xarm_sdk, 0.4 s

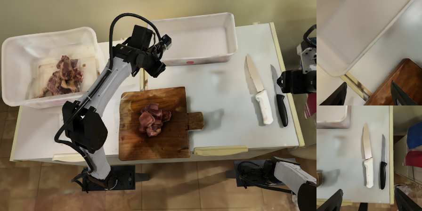R 273 -355 255, 46 5 -89, 2 -100 -5, 75. L 440 77 150, 35 -31 -89, -77 -64 -8, 63. Camera 3 -15 901, 32 12 -94, -3 -99 -14
right.set_servo_cartesian([272.7, -355.0, 255.0, -176.7, -27.2, -0.3])
right.set_gripper_position(694)
left.set_servo_cartesian([440.0, 77.4, 150.0, -175.0, -27.2, -52.5])
left.set_gripper_position(588)

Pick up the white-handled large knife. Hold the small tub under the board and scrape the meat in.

right.set_servo_cartesian([259.9, -349.4, 200.8, -172.3, -26.8, -0.4])
right.set_gripper_position(685)
left.set_servo_cartesian([443.8, 37.8, 151.9, -172.4, -30.5, -69.2])
left.set_gripper_position(585)
